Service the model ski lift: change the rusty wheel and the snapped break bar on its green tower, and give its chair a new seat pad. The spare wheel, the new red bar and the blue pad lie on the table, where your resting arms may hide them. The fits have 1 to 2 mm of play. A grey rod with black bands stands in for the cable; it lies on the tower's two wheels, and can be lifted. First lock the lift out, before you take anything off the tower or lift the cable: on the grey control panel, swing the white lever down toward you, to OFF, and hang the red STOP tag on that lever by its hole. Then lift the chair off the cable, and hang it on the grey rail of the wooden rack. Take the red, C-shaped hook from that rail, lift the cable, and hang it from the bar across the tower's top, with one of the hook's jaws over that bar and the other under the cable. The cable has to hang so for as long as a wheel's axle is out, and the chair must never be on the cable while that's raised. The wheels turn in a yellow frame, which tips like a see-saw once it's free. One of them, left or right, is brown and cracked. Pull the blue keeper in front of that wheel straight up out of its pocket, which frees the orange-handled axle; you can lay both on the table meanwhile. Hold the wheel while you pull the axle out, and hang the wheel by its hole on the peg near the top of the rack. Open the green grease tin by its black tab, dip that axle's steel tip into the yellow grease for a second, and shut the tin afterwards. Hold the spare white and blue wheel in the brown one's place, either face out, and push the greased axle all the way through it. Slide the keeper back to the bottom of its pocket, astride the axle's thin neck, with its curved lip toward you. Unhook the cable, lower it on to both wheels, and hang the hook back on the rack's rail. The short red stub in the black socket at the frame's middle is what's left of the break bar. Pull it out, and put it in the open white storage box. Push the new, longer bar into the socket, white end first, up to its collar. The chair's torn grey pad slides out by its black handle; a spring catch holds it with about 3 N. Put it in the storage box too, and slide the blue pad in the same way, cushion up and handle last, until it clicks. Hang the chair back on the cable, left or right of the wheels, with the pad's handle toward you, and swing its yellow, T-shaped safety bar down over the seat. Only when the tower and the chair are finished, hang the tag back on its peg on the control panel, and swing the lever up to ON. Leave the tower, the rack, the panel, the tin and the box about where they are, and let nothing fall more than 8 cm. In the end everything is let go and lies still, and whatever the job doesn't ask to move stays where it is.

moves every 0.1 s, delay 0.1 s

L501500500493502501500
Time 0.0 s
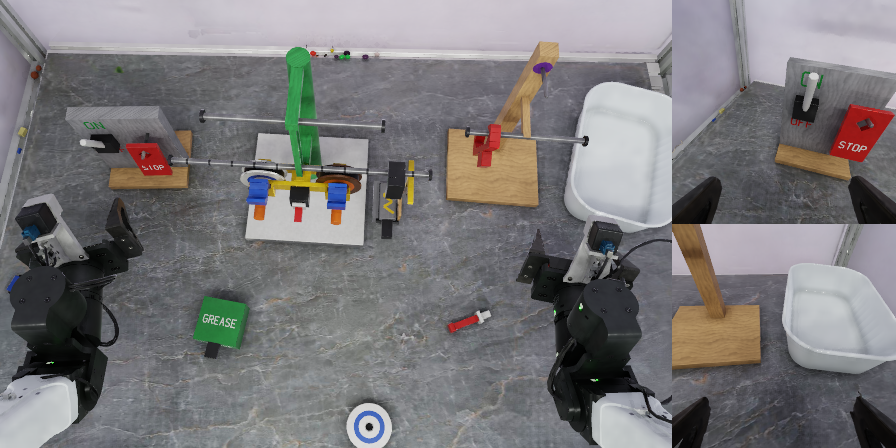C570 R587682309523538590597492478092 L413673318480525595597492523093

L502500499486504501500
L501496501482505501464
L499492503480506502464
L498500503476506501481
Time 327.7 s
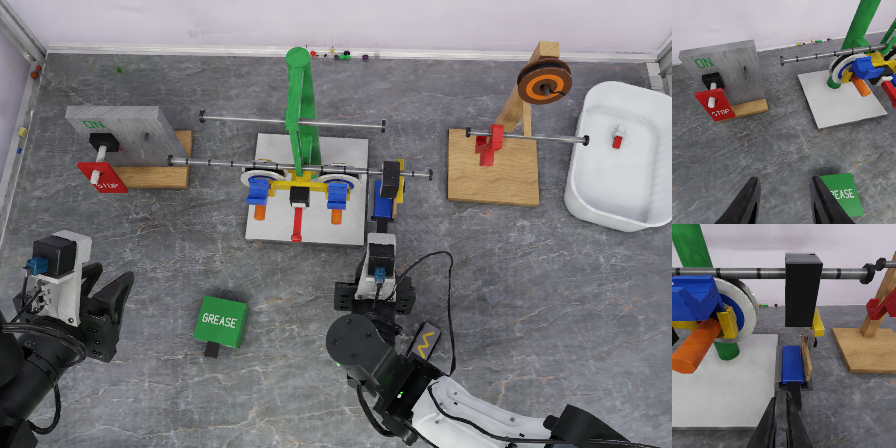C570 R516675307506520598600500493004 L436653291523555581596500472036

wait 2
R506491504501498500500
R511482508501495500500
R524477516501497500500
R532469522502498502500
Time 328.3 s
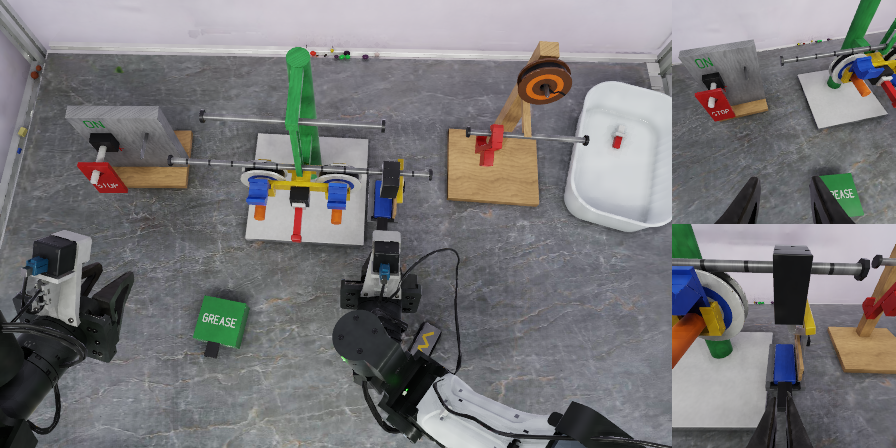C570 R521675310508521597600498493004 L436653291523555581596500472036

R518474524502498502500
R502485523501497501500
R490494518500496500500
R487495517500496500500
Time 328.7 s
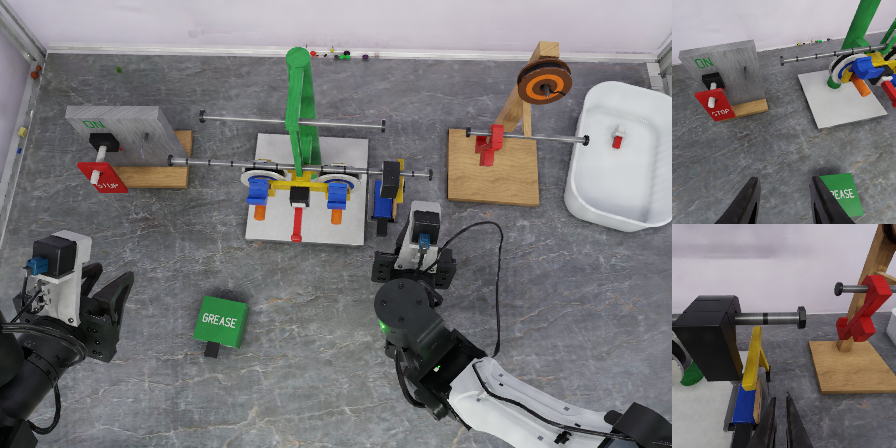C570 R528669317510520597599500490004 L436653291523555581596500472036

R483496508500497501500
R479496501501498502500
R475495499501498503500
R474496499502498503500
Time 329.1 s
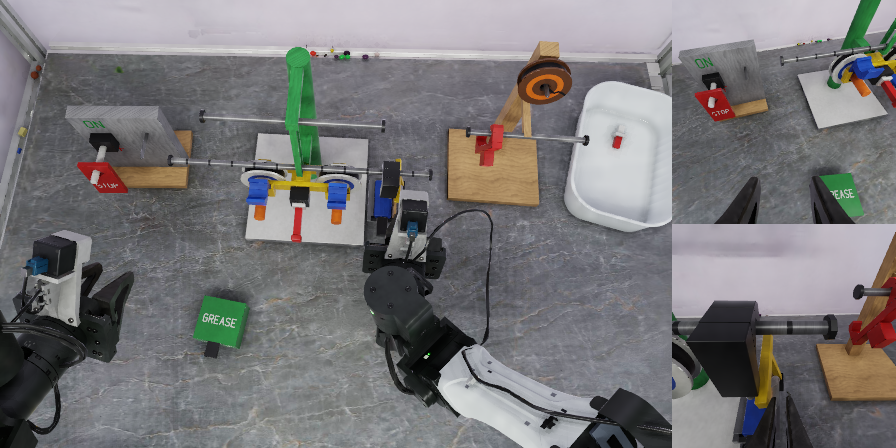C570 R524671319509521597600499491004 L436653291523555581596500472036

R475496500502499503500
R477497502502499503500
R478495504503499504500
R478494506504499506500
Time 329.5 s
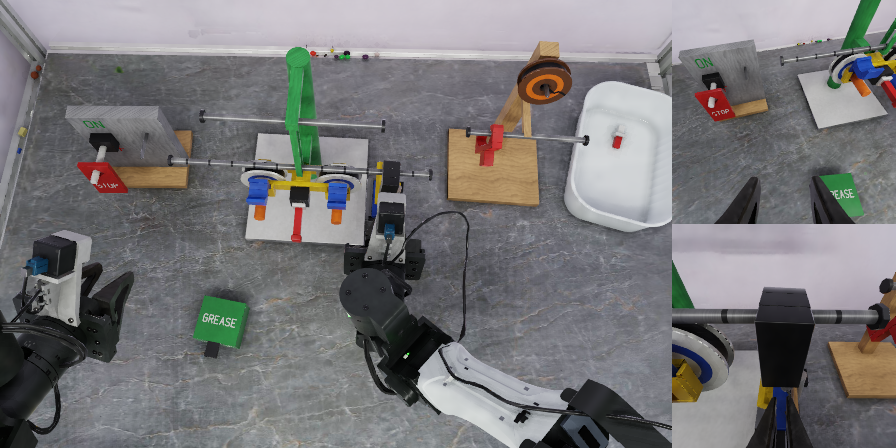C570 R519672319509521597600499491004 L436653291523555581596500472036

R481495508504499506500
R483494510505499507500
R487496510504498506500
R490498510504498506500
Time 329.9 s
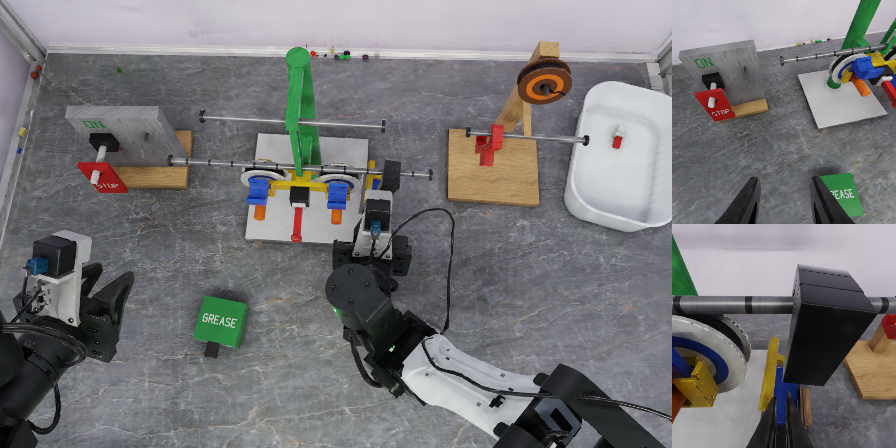C570 R515675321509520598600499491004 L436653291523555581596500472036

R493501510503498505500
R492503510503498504500
R493499509503498504500
R492493507503497504500
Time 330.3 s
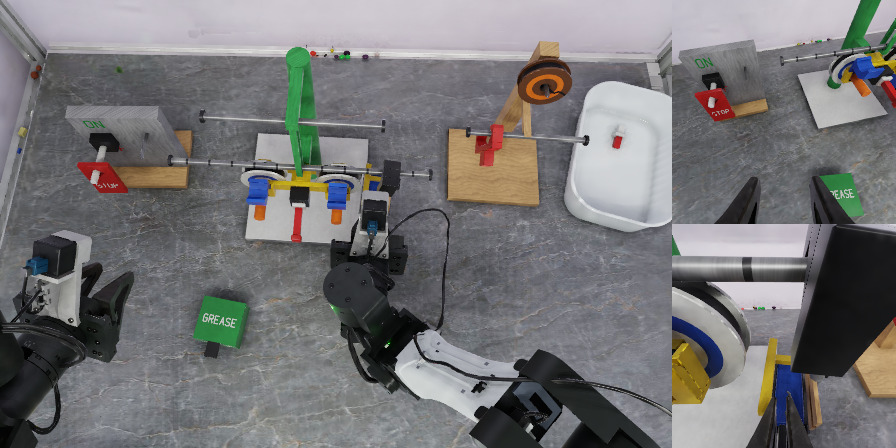C570 R516680323509521597600499491004 L436653291523555581596500472036

R491488505503497505500
R491487504503497505500
R494483492503499504500
R496479479503500504500
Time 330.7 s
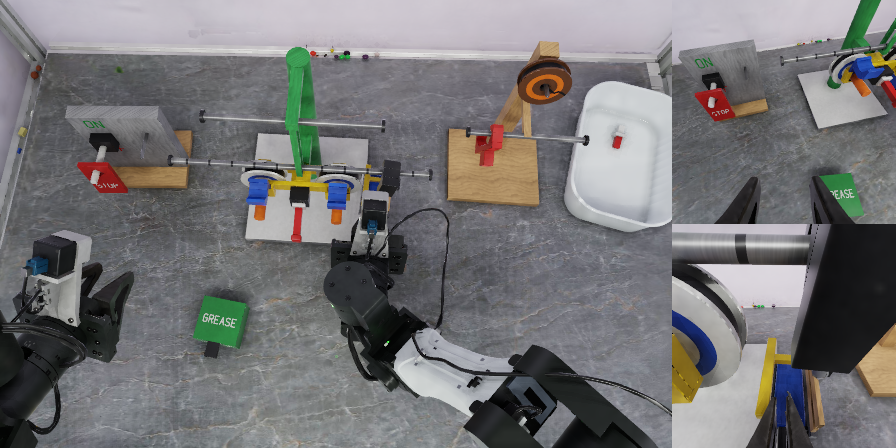C570 R515680323509521597600499491004 L436653291523555581596500472036

R497479471502500504500
R497478467502500504500
R495477469503499504500
R497480470503500504500
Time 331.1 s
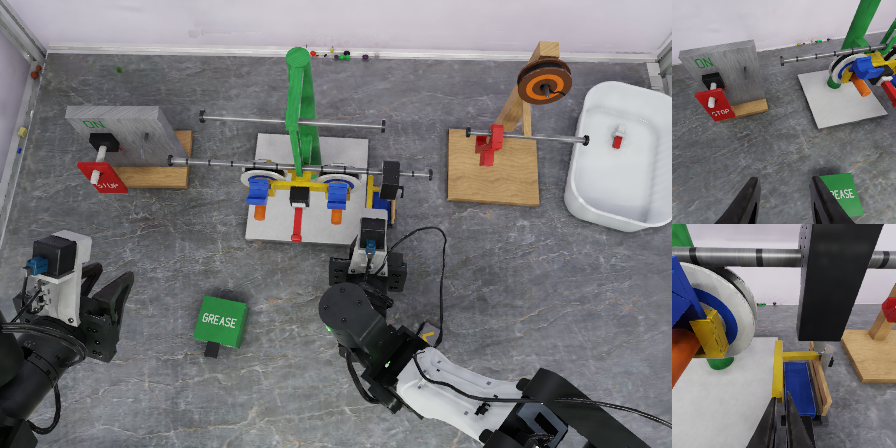C570 R514677314508521597600499492004 L436653291523555581596500472036

R498483474502500503500
R497482478502499504500
R498483487502500504500
R500485493502500504500
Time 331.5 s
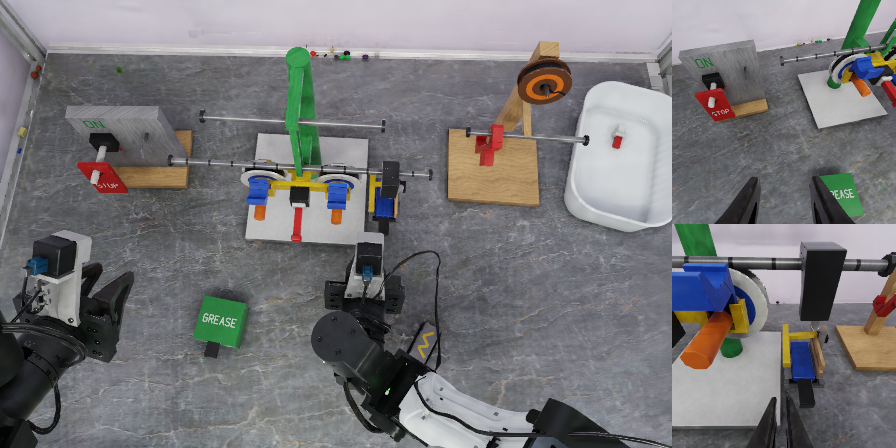C570 R513675307507520598600499493004 L436653291523555581596500472036

R500492500501500502500
R501498504501499500500
R500498504
R498498502
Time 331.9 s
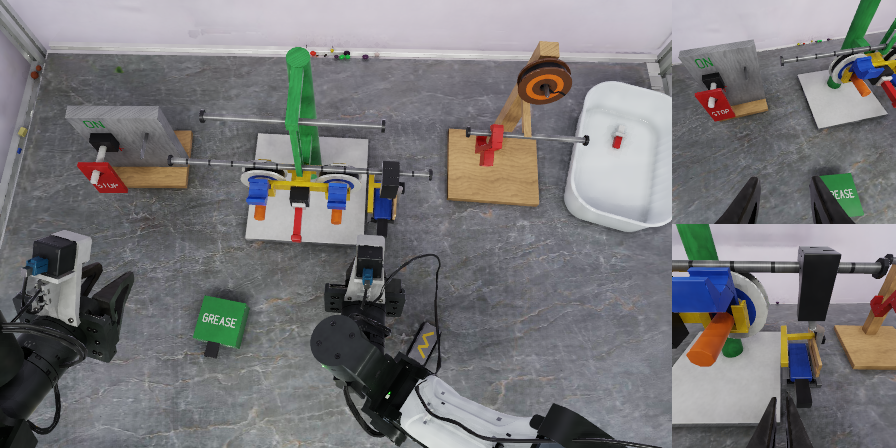C570 R513675307508520598600499492004 L436653291523555581596500472036

R498498501
R497498501
R497498501
R498498501
R498498501
R498498501
R498498501
R498498501
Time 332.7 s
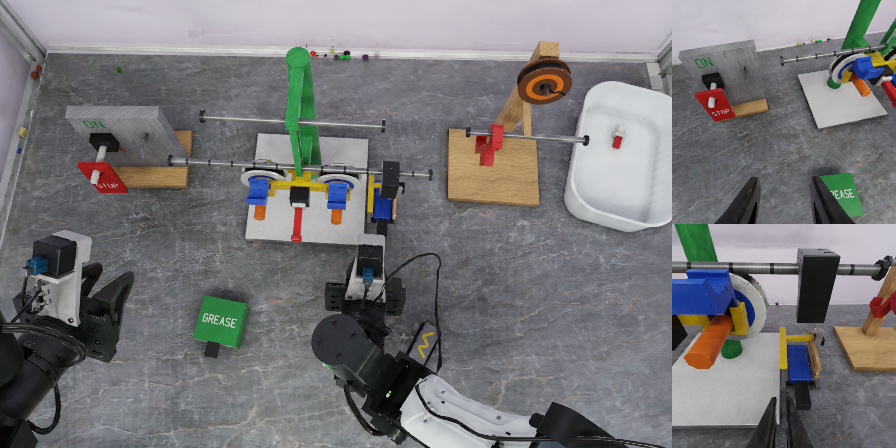C570 R513675307508520598600499492004 L436653291523555581596500472036

R498498500
R498499500
R498499500
hold
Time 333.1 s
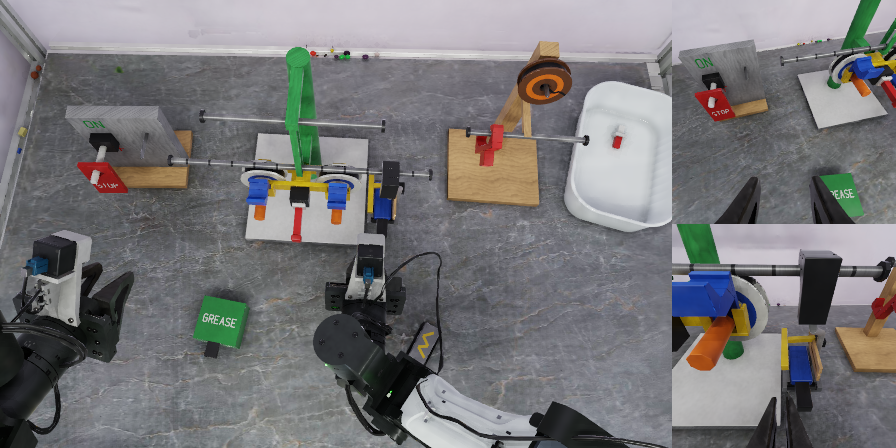C570 R513675307507519598600499493004 L436653291523555581596500472036

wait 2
R502499492495503503500
R505499484491506505500
R509500479487508506540
R512495478488509508540
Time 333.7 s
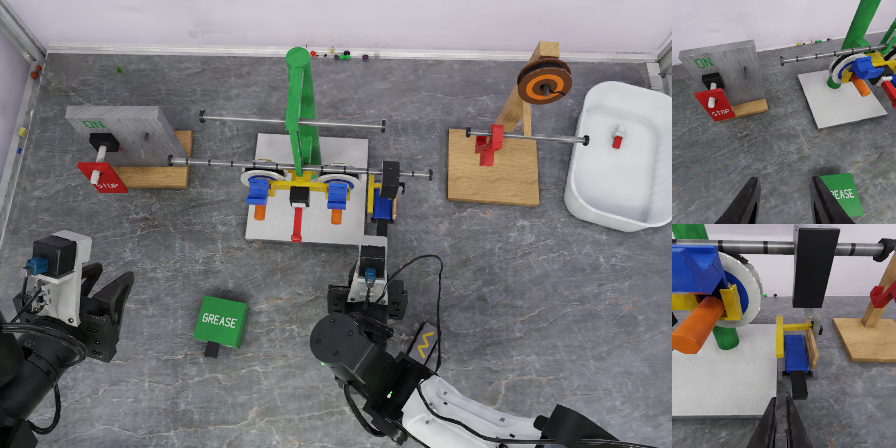C570 R514678305509527596600500490022 L436653291523555581596500472036

R514498477486509508536
R517506475483509506515
R518509473481509505508
R519509470480509505500
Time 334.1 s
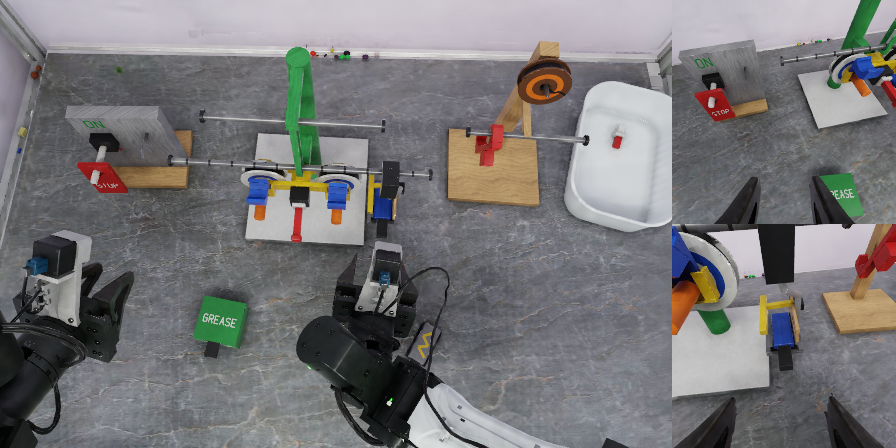C570 R518679299514542590598505482057 L436653291523555581596500472036

R522510466478511506500
R525511463476512506500
R529512461473515507500
R533513459471516507500
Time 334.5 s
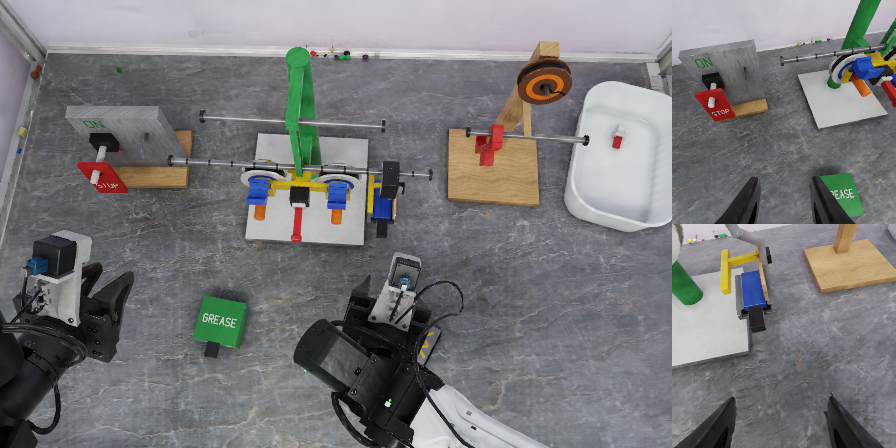C570 R523684290519561577596506471057 L436653291523555581596500472036

R532511459471517508500
R531508460472517509500
R529511465477515507500
R528515470481513505500
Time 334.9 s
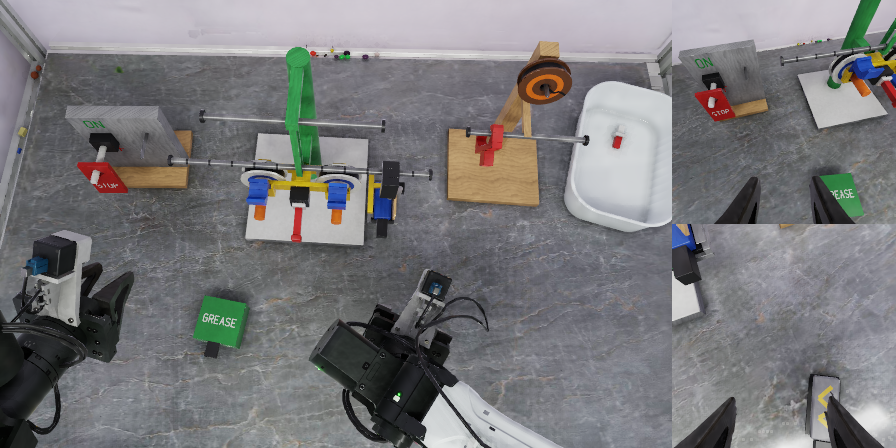C570 R530689280521581555590506456057 L436653291523555581596500472036

R521520477487509501500
R517524483491506498500
R510515489495504497500
R507509494497503498500
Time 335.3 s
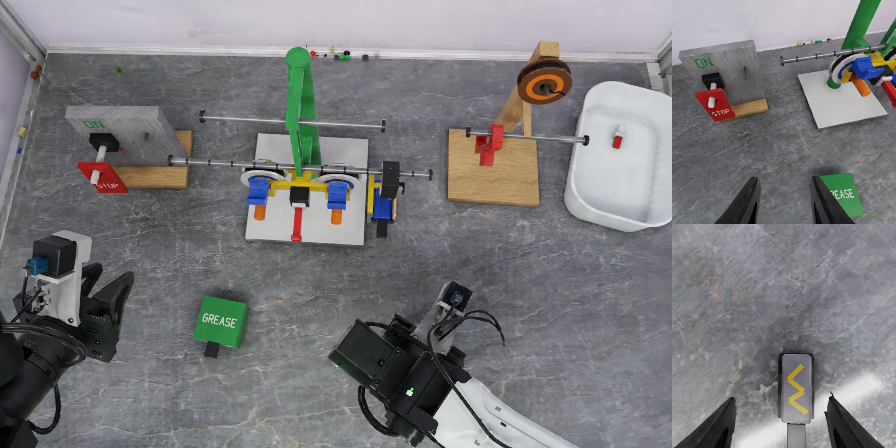C570 R533696275523586545587503450057 L436653291523555581596500472036

R506502496498501497500
R506499496499499497500
R507499496499499496500
R507499496499500496500
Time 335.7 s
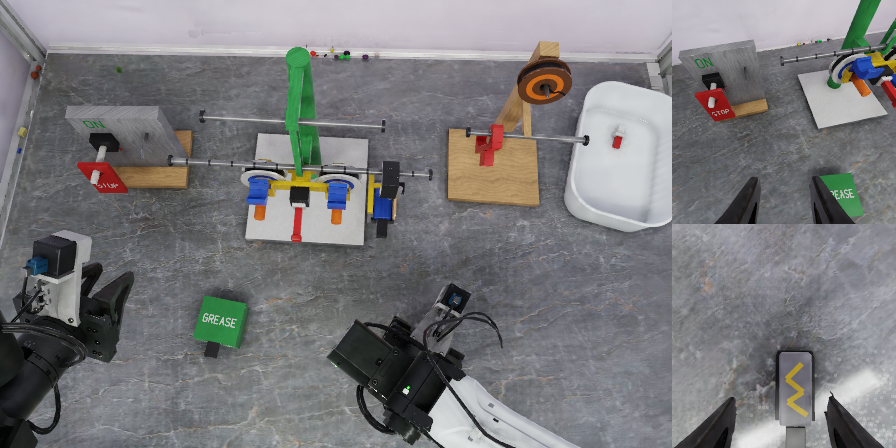C570 R533697275522587545586504450057 L436653291523555581596500472036

R507499496499500496500
R507499496499500496500
R507499496499500496500
R508499496499500496500
R507499496499500496500
R507499496499500496500
R507499496499500496500
R508499496499500496500
R508499496499500496500
R507499497499500497500
R506499497499500497500
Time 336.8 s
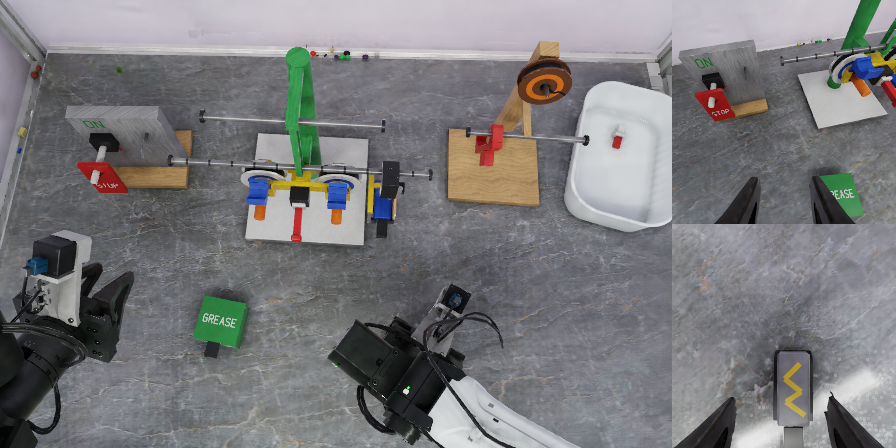C570 R533697274523587544586503450057 L436653291523555581596500472036

R506499497499500497500
R506499497499500497500
R506498497
R506498497
R505498498
R504498499
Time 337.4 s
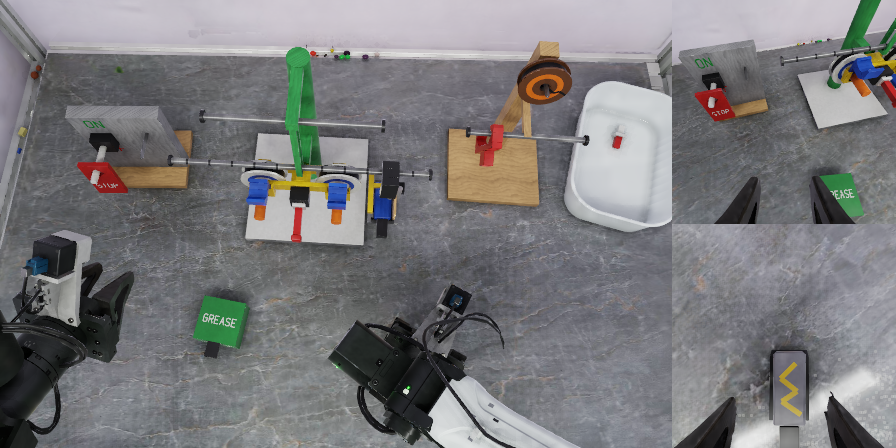C570 R534697274524587544586501450057 L436653291523555581596500472036

R503498499
R503498499
R503498499
R503498499
R503498499
R503498500
R502498500
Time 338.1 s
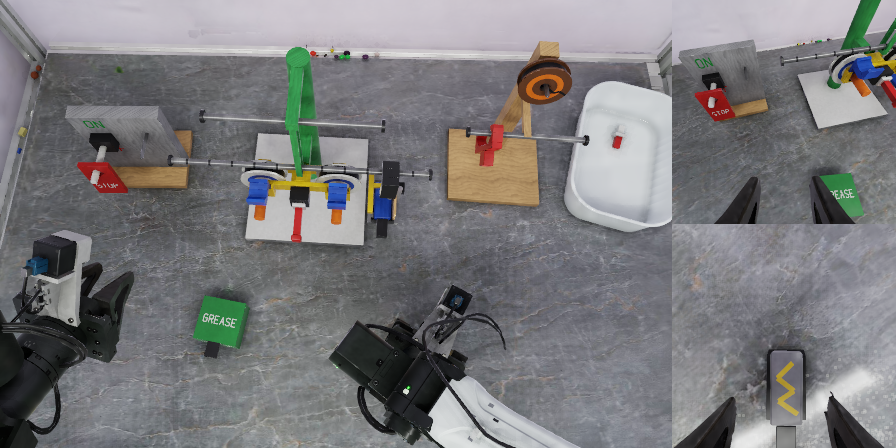C570 R534697273525587543586500450057 L436653291523555581596500472036

R501498501
R500498501
R500498501
R500504502
R499511503
R500515503
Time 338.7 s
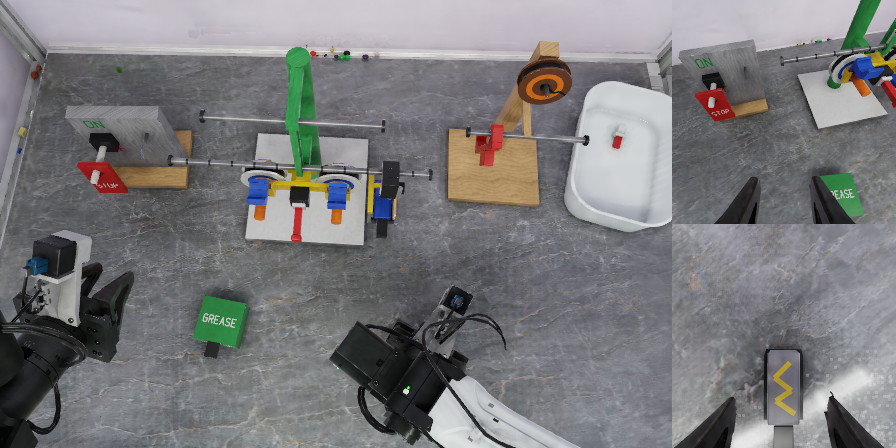C570 R535697273525587543586500450057 L436653291523555581596500472036

R500518503
R501517502
R501515503501500500500
R500510503
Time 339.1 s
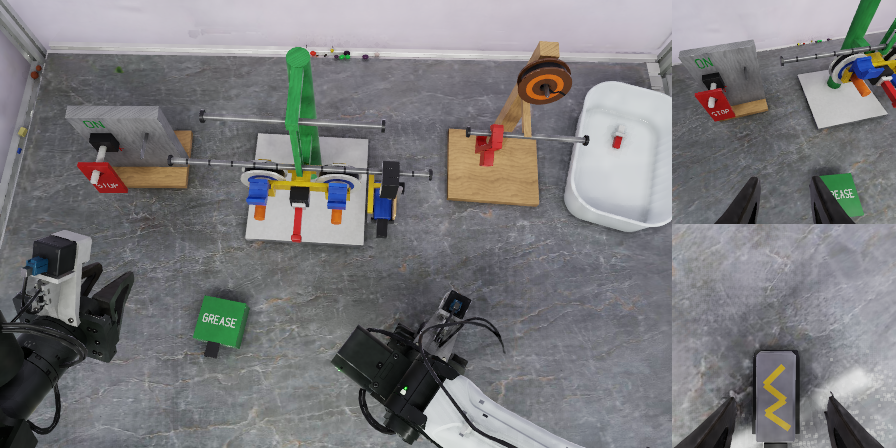C570 R536703272526587542587498450057 L436653291523555581596500472036

R499506504
R499503504502500501462
R499502504501500500462
R499502504501500500479
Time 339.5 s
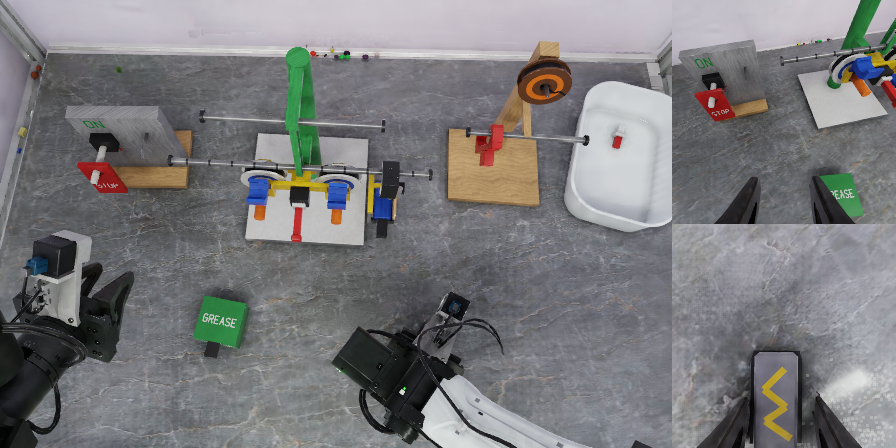C570 R536704272526587542587498450033 L436653291523555581596500472036

R500502504501500500488
R500502504501500500488
R500502504501500500488
R497485506501497501490
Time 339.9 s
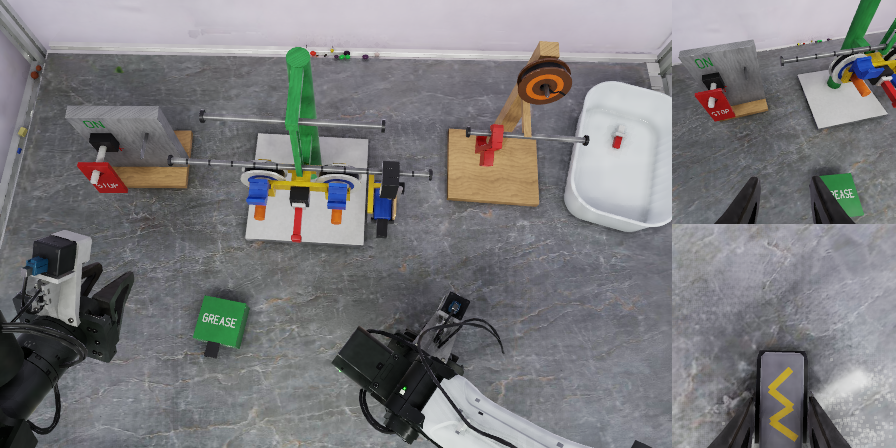C570 R536704272526587542587498450033 L436653291523555581596500472036

R494469507501493501490
R511464516502492501490
R527463525503492502490
R546469532502493501490
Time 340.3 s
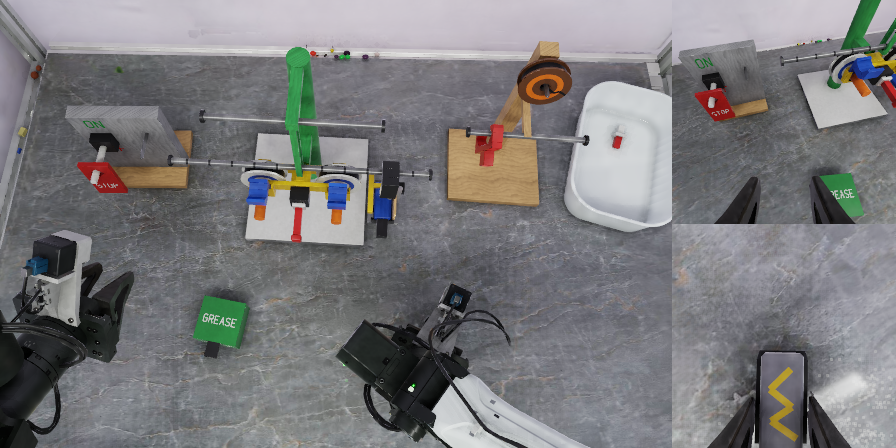C570 R539696277524586545589499454033 L436653291523555581596500472036

R553476532500492500490
R548474537501490501490
R542469544504488503490
R541473545503487502490
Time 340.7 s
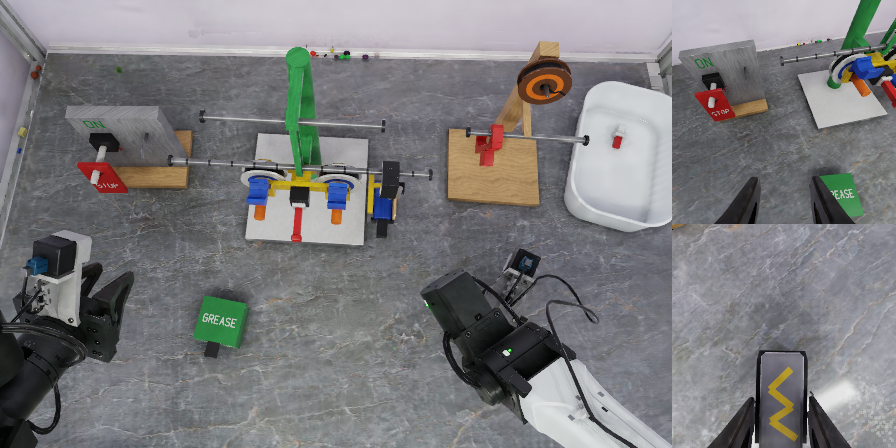C570 R561689286526587543588497453033 L436653291523555581596500472036

R541477547503487502490
R540476551504487502490
R539474554505487502490
R539476557505487502490
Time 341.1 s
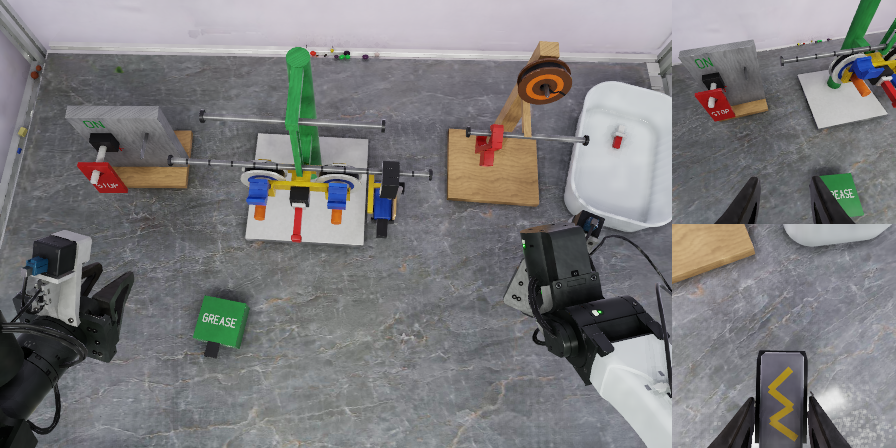C570 R580685297525587542590496456033 L436653291523555581596500472036

R539477558505487502490
R538480558504488502490
R538482557504488503490
R536485559504488503490
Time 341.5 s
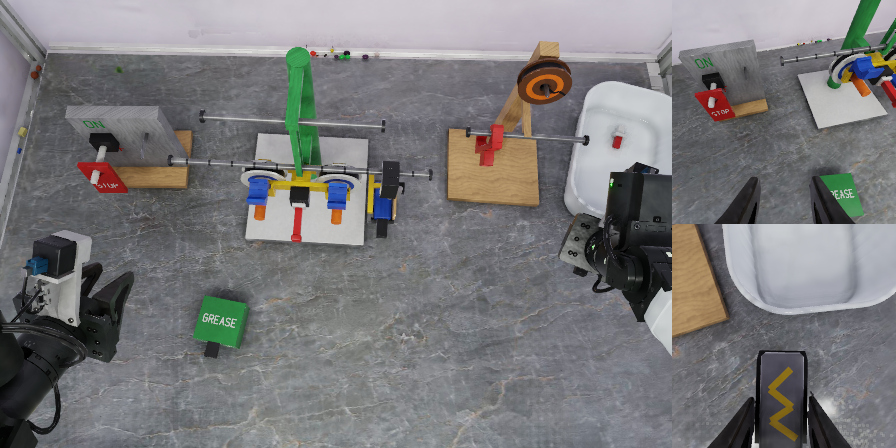C570 R597681312522588543592496460033 L436653291523555581596500472036

R535487559503488503490
R533488566506489502490
R531488573508490501490
R522497566510492500490
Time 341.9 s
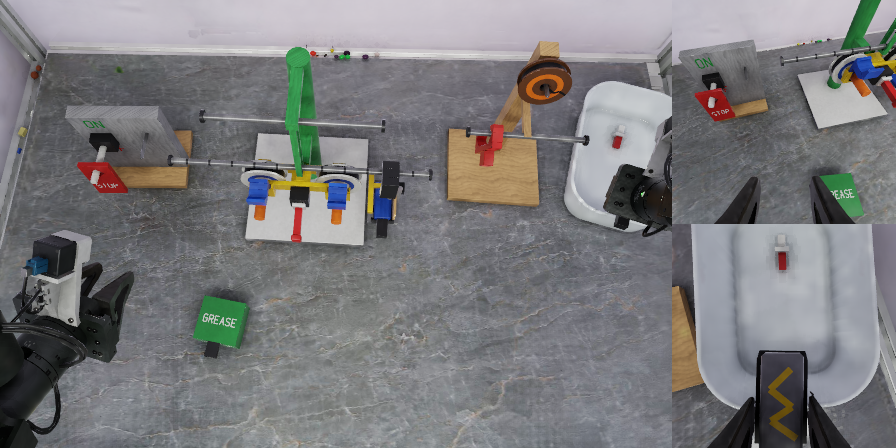C570 R613680330520587545594497465033 L436653291523555581596500472036

R514505557511493500490
R503523535507495501490
R499534524506496502490
R499537518505497502490
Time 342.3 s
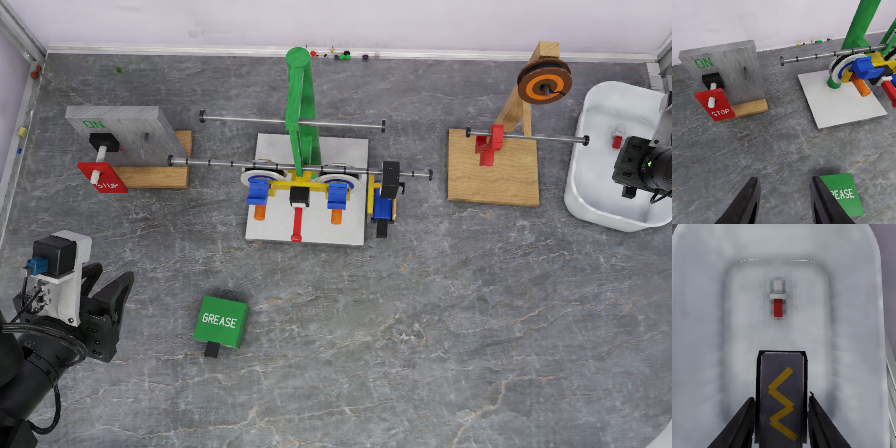C570 R617688340519586547595496468033 L436653291523555581596500472036

R498539515505497502490
R499528516506498502490
R499516516507498502490
R500502517508498501490
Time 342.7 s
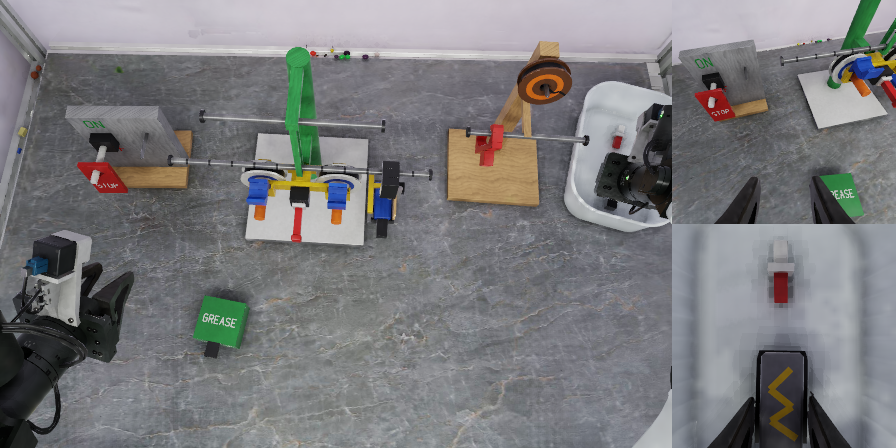C570 R617701340518588544595496469033 L436653291523555581596500472036

R500495516508498501490
R499495514507498501490
R498497512506498502490
R498497511506499502490
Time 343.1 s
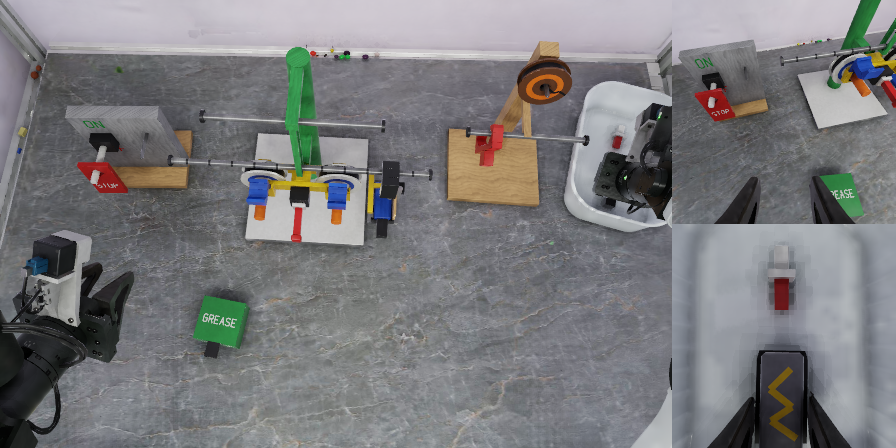C570 R617700341518587546595496469033 L436653291523555581596500472036

R498497511505499502490
R498498510505499502490
R498498510505499502490
R498498510505498502490
R498498510505498502490
R498498510505498502490
R498498510505499502490
R498498510505499502490
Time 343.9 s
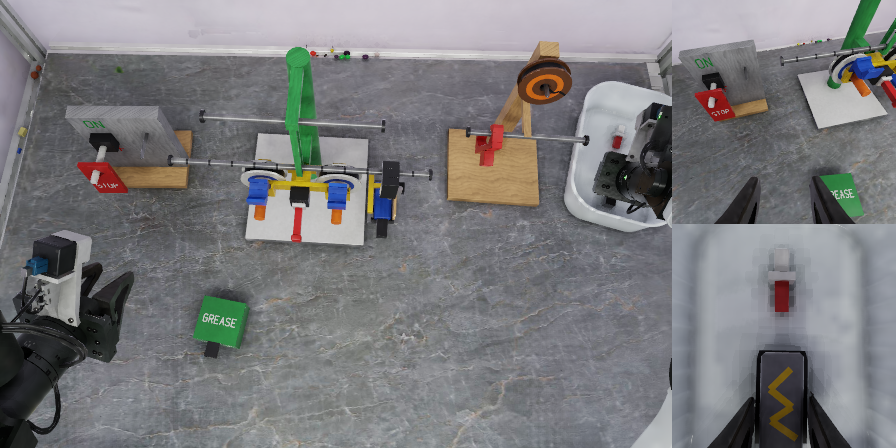C570 R617700341518586547595497470033 L436653291523555581596500472036

R498498509504499502490
R498499507503499502490
R499499507503499502490
R499499507503499502490
R499499507503499502490
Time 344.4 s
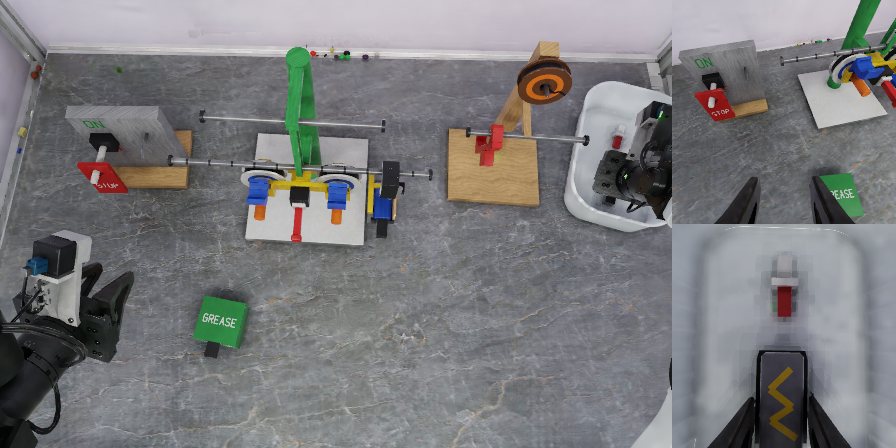C570 R617700342517586548595498470033 L436653291523555581596500472036

R499499507503499501490
R498498507503499501490
R498498507503499501490
R498498507503499501490
R498498507503499501490
R498498507503499501490
R498498507503499501490
R499498505
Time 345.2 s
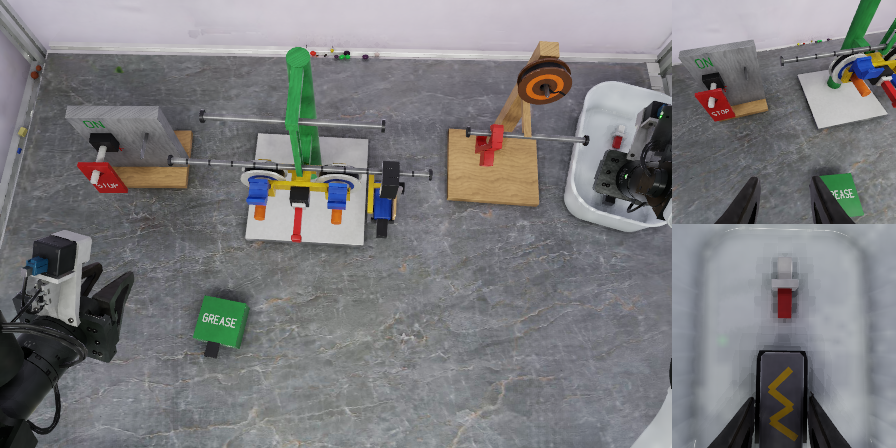C570 R617700343517586549595498470033 L436653291523555581596500472036

R499498504
R499498503
R500498503
R500498502
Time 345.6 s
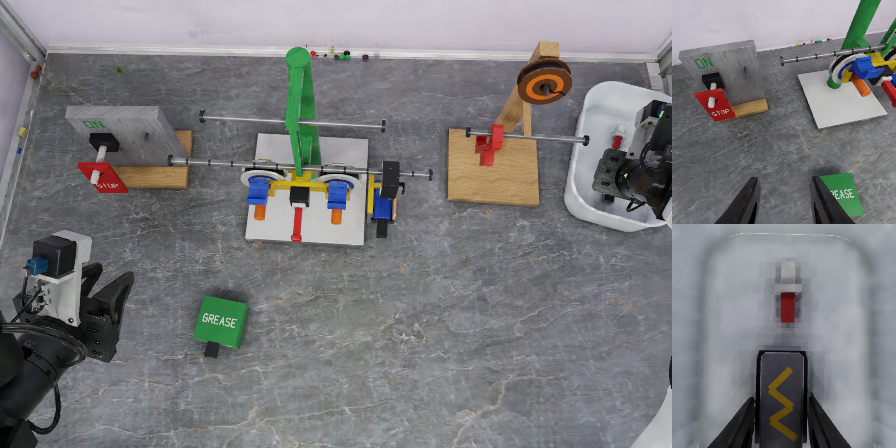C570 R617700343516585550596499470033 L436653291523555581596500472036

R500499502
R500499502
R500499502501500500518 L494505512504497500500
R500499502501500500518 L487510524509495499500
R499477498501500501515 L478518532512491499534
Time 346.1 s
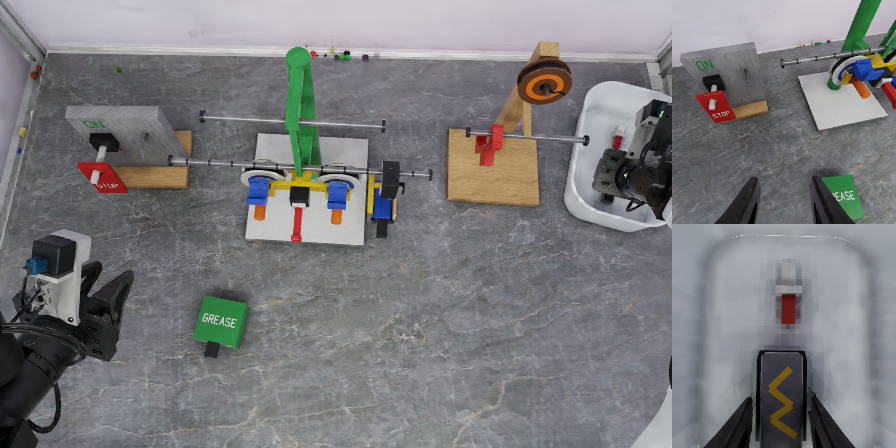C570 R617700344516585550596499470049 L436653293523551583596501472036

R497455494 L471521537513488498534
R496433494503499500500 L469517537515488499518
R496410498508499499500 L468510538517487500500
R486408493512495499500 L469507536518488500500
